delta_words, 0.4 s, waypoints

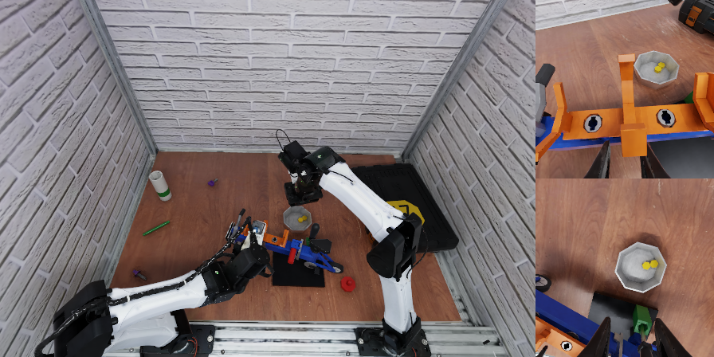R 110 699 474, -6 97 24, 97 0 24, 39. L -15 758 352, 28 54 79, 94 2 -34, 25. Camera 891, 1 78 63, 100 -2 0

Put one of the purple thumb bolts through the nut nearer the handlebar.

R right 0 tipaway 0 close 1 L right 5 up 19 near 2 tipaway 2 ccw 1 tipright 3 open 1
